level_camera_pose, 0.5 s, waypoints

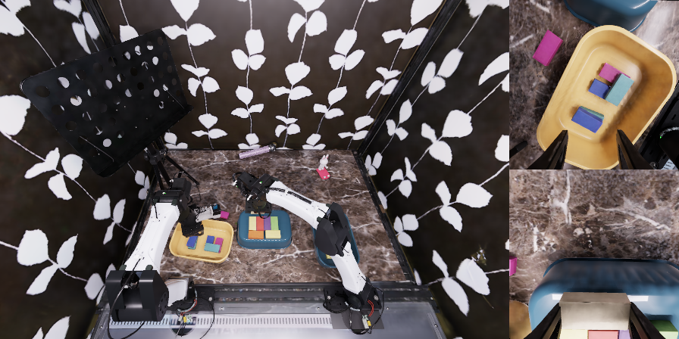R 26 804 418, -2 98 20, 100 2 0, 60. L -202 763 320, 20 98 7, 34 0 -94, 50. Camera 899, 1 78 62, 100 -2 0
R506701355498598520600502500060 L450691330520598507534500406050

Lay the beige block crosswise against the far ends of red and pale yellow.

R506701355500598521600500500050
